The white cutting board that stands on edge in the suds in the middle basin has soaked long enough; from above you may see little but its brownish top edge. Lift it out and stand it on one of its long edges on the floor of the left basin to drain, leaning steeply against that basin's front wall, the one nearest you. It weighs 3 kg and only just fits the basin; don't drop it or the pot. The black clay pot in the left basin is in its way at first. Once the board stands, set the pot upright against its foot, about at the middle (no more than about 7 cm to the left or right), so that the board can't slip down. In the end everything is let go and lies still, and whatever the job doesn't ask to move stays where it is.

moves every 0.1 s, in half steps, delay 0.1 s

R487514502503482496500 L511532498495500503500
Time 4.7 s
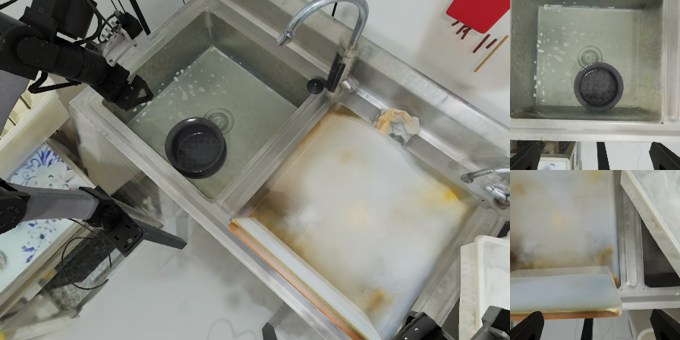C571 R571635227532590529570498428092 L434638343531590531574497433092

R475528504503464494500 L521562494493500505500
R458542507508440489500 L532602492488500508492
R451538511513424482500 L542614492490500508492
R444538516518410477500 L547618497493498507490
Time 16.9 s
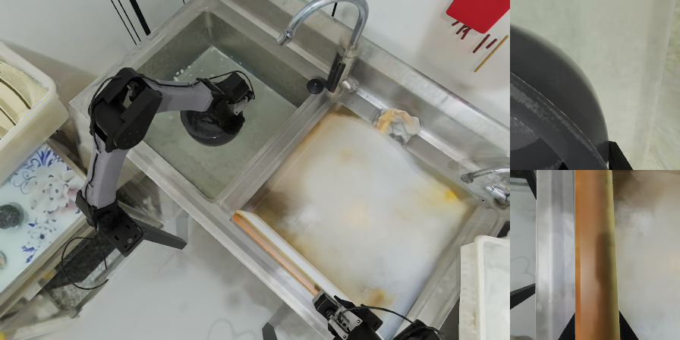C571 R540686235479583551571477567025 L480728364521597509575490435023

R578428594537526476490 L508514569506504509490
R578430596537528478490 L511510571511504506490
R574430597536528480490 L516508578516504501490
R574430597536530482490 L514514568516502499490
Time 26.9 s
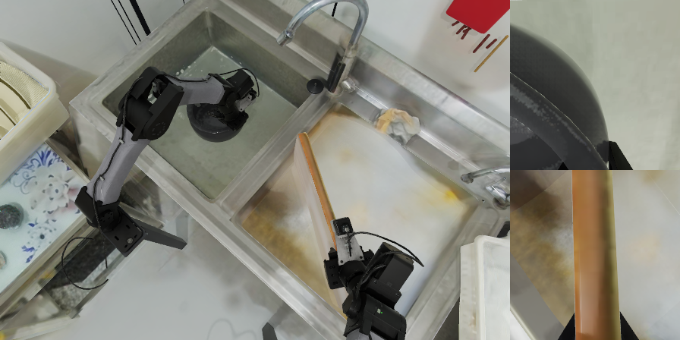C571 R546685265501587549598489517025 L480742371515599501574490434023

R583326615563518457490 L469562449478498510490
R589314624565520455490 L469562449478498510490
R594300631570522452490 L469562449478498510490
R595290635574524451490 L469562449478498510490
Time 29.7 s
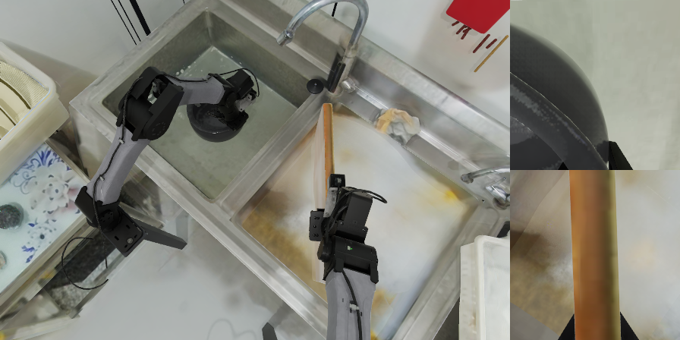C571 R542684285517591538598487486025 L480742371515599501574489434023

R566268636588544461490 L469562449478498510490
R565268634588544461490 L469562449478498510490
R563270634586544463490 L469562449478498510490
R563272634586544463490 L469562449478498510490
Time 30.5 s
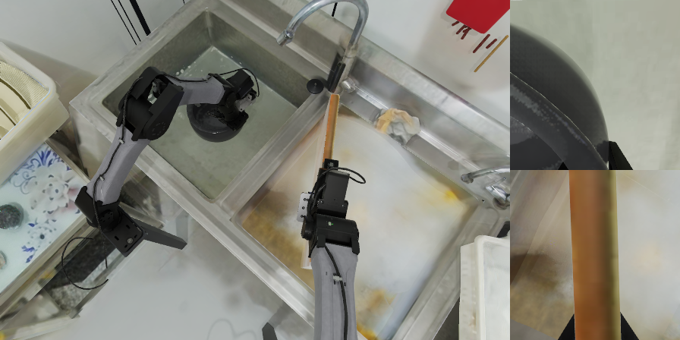C571 R539684293522591534595487473025 L480742371515599501574489434023

R554282626584544465490 L469562449478498510490
R552282626581544466490 L469562449478498510490
R550284623581546468490 L469562449478498510490
R545286622581546468490 L469562449478498510490
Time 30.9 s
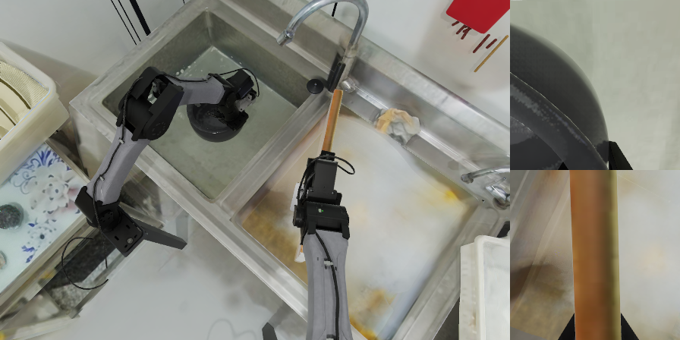C571 R536684299525591532593486465025 L480742371515599501574489434023

R540288615581544470490 L469562449478498510490
R522282612580542472490 L469562449478500510490
R506276609582540474490 L469562449478498510490
R498274608580540474490 L471562450478498510490
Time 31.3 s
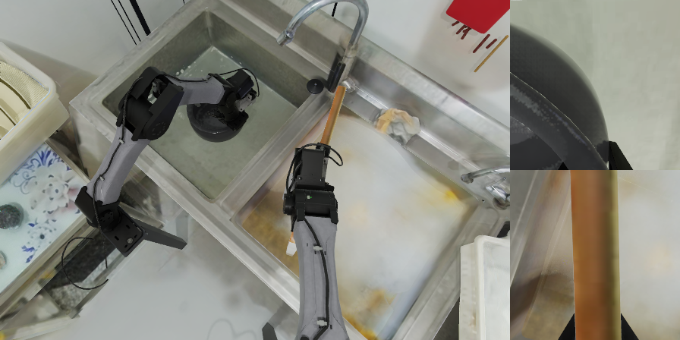C571 R532684302528591530590487458025 L480742371515599501574489434023

R495274603580540476490 L471562450478498510490
R496274601580540476490 L469562449478498510490
R494276599580540476490 L469562449478498510490
R497278595578538476490 L469562449478498510490
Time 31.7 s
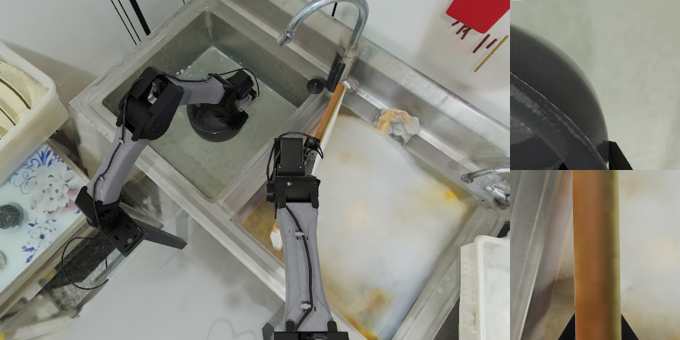C571 R525684306531591528586486450025 L480742371515599501574489434023

R500278589576538475490 L469562449478498510490
R503282584576536475490 L469562449478498510490
R504284578574536473490 L469562449478498510490
R507288572572534473490 L469562449478498510490
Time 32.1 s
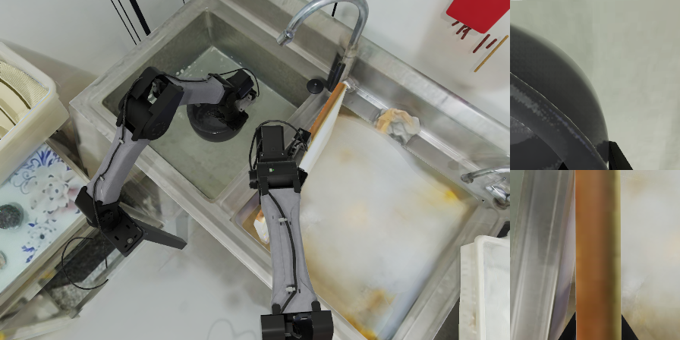C571 R520683310533591525581486443025 L480742371515599501574489434023

R510290569573532471490 L469562449478498510490
R515292564571530470490 L469562449478498510490
R517294560571528470490 L469562449478498510490
R520294557569526468490 L469562449478498510490
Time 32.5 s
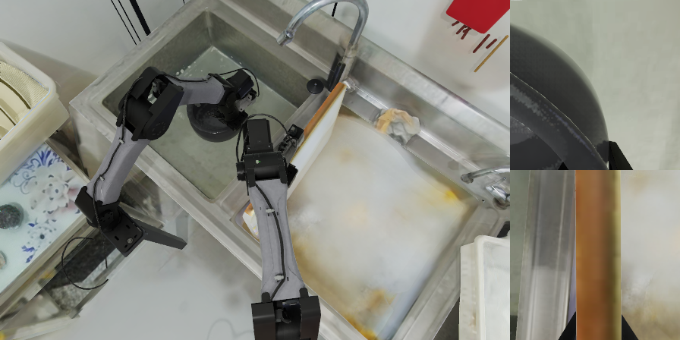C571 R516684313536590524577486438025 L480742371515599501574489434023

R520296555569526468490 L469562449478498510490
R523296553567524468490 L469562449478500510490
R525296551567522466490 L469562449478498510490
R528300548565520467490 L469562449478498510490
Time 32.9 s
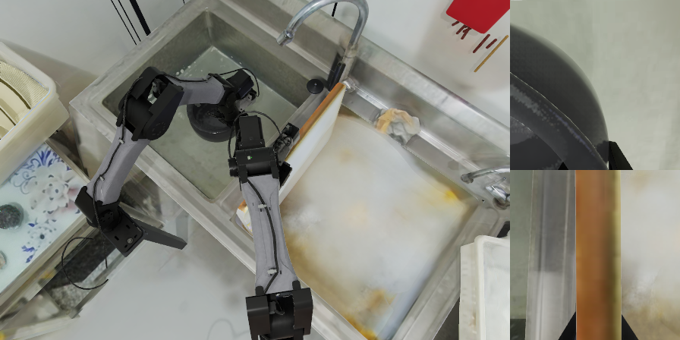C571 R513685314537590523575485436025 L480742371515599501574489434023

R532302547565518467490 L469562449478498510490
R532308545563518469490 L469562449478498510490
R532312545562518471490 L469562449478498510490
R530320544560516470490 L469562449478500510490
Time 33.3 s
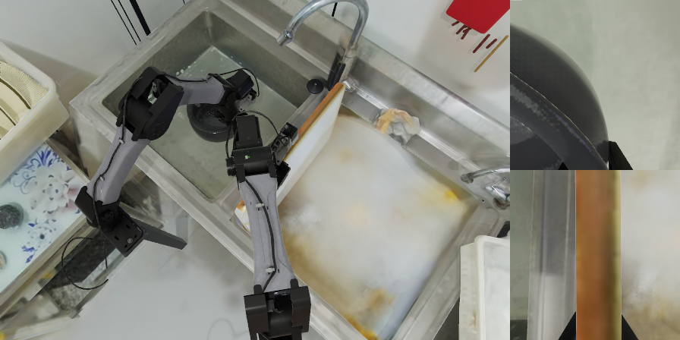C571 R513685314538590523575485435025 L480742371515599501574489434023

R529326544558516470490 L469562449478500510490
R527334544556516472490 L471562450478498510490
R527340544556516472490 L471562450478498510490
R523352541554514473490 L469562449478498510490
R521362540549514475490 L469562449478498510490
R517380538545514476490 L469562449478498510490
R514398535541512477490 L469562449478498510490
R510424532536510480490 L469562449478498510490
R505450525530510483490 L469562449478498510490
R499478518521508488490 L469562449478498510490
R494508511512506492490 L469562449478498510490
R494506511512508492490 L469562449478498510490
R494504511512508492490 L469562449478498510490
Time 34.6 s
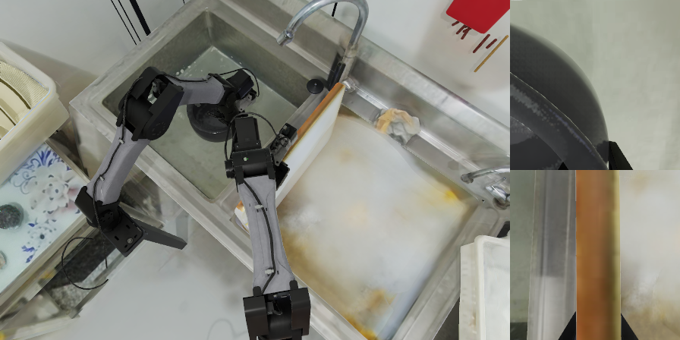C571 R513685314539589525575485435025 L480742371515599501574489434023

R494504511512508492490 L469562449478500510490
R496506511509508494490 L469562449478498510490
R494506511509508494490 L471562450478498510490
R494506511509508494490 L471562450478498510490
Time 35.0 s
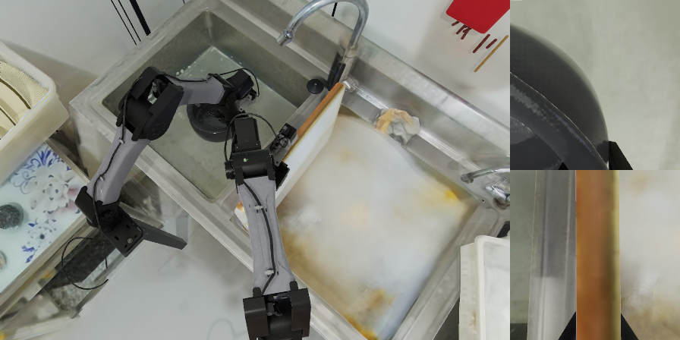C571 R513685314539589525575486435025 L480742371515599501574489434023

R494504511509508494490 L469562449478498510490
R494504511509508494490 L469562449478498510490
R494504511509508494490 L469562449478498510490
R496504511509508494490 L469562449478500510490
R494504511509508494490 L469562449478500510490
R497500506505504497527 L480542464487500506540
R498498502500500500527 L492520478494500501540
R486494485507496493522 L491492480494500501533
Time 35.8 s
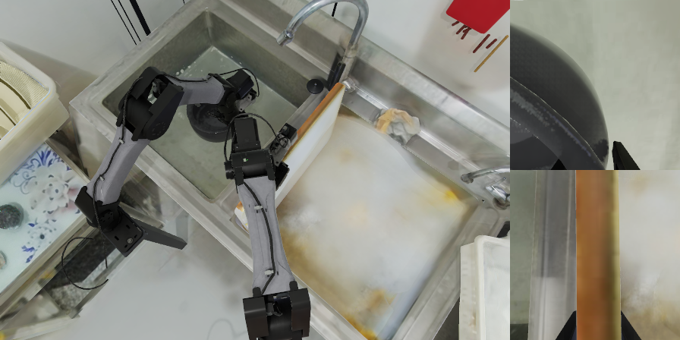C571 R513684315539588526574487434050 L479742371515599502575490434060

R474492467513494486500 L492466478494500501500
R459482446522494480500 L496422479494500501500
R445460445535492474500 L496384479494502501500
R441464446542494471500 L500358476492500499500
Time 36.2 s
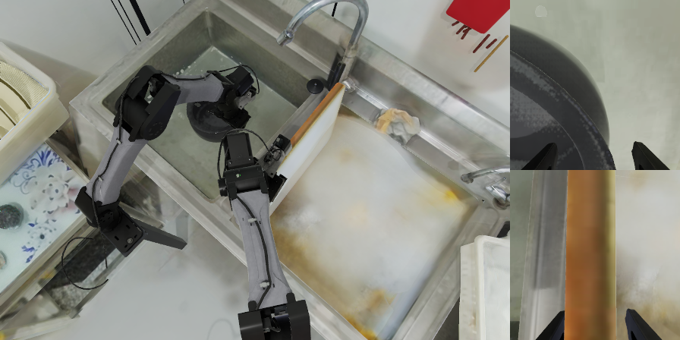C571 R508686306542585532576485437050 L479734372515599504575492434063

R444466451547498468500 L507348473494500497500
R460474464547502466500 L519350463497500493500
R470484474547502466500 L526356450498500489500
R485478495551504465500 L540364440501498484506
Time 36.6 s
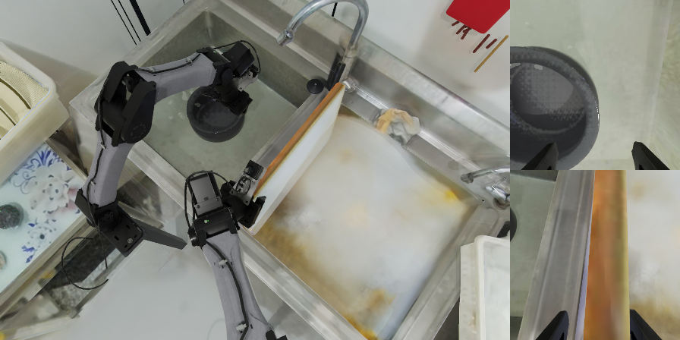C571 R498688297551572548578484440050 L483708372519598510574492433063

R490462510555504465500 L550368440504496478506
R477454534549506466500 L558368441507494473506
R463458548539506466500 L563366446510494469500
R453470554526506470500 L566366451512492468505
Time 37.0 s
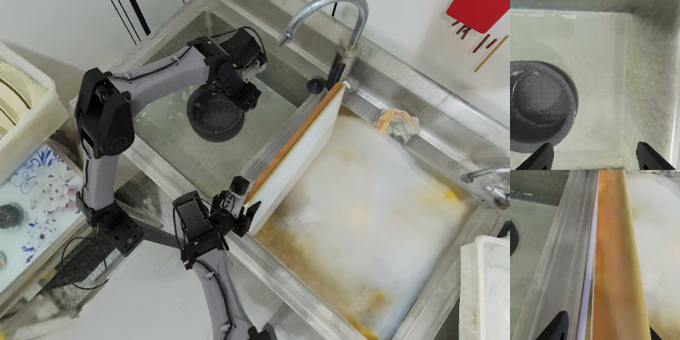C571 R495687298560553560576485437050 L492687365530594518572489432072

R453486554515506474500 L570364454512492466500
R466490542508508479500 L588386451512492466506
R471486533505506485500 L609406451514492466500
R475488526506502491495 L626454454512492470500
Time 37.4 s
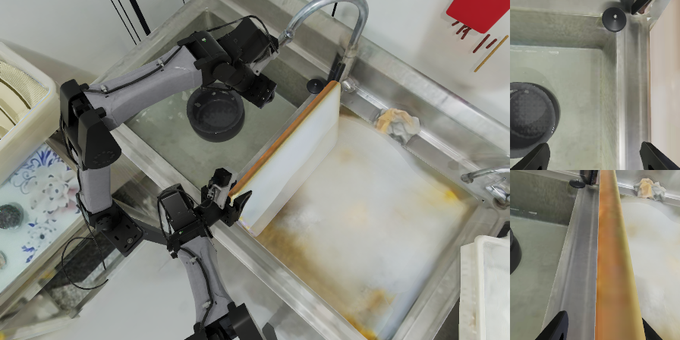C571 R491688304568544559572478434051 L504667358544585528572486432078

R476484518507500497495 L639492463509492471500
R489480504508500499505 L632526480506492479500
R501482494506500499508 L620556490503492484500
R515484483505500497515 L592556497500492488500
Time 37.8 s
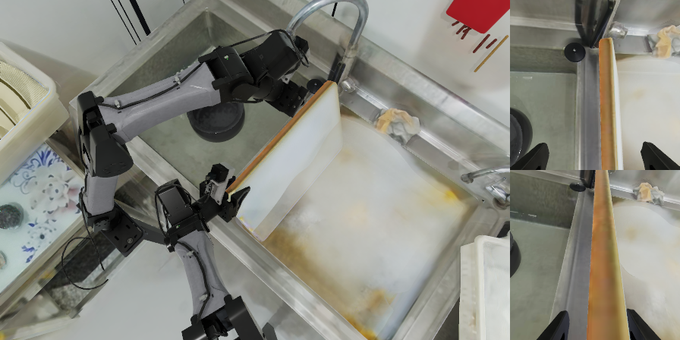C571 R490687306568543560572479433053 L524664352552578535571483431078

R529484473503500496511 L574538497502492488500
R527472474505498497510 L553520502500494488500
R523460484506498499505 L540512503500496490500
R515458495508500499500 L528518501497498493500
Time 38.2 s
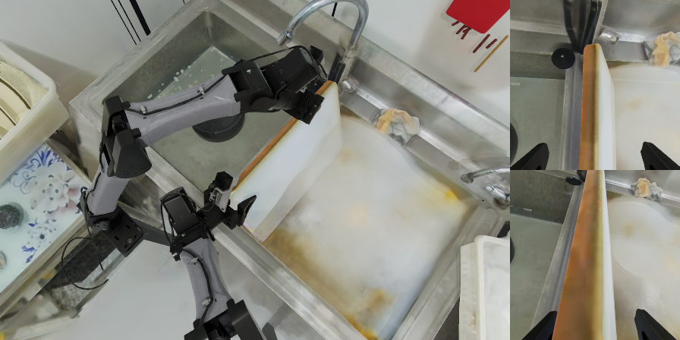C571 R494689302567543560572478434068 L530665352554575538572483433078

R508466499506500499500 L526526501495500495500
R504474499 L525532498494502497500
R503478496 L525534496494502497500
R505478495 L523532496494502497500
